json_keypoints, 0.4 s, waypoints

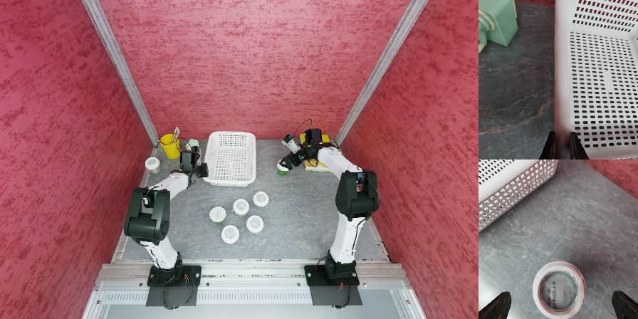R 503 -192 125, 44 45 -77, 70 -71 -1, 93. L 455 234 103, 69 -18 -70, -6 -98 19, 14. Camera -121 63 891, 63 -1 -78, 0 -100 1
{"right": {"points": [449.6, -246.6, 218.2, 463.2, -152.3, 125.9, 542.7, -232.6, 124.7]}, "left": {"points": [372.5, 254.8, 187.6, 454.3, 216.7, 106.7, 456.4, 250.5, 100.2]}}

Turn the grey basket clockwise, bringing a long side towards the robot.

{"right": {"points": [449.5, -246.6, 217.9, 463.1, -152.3, 125.6, 542.6, -232.6, 124.5]}, "left": {"points": [410.5, 280.0, 182.9, 474.4, 218.6, 100.5, 486.6, 246.3, 95.1]}}
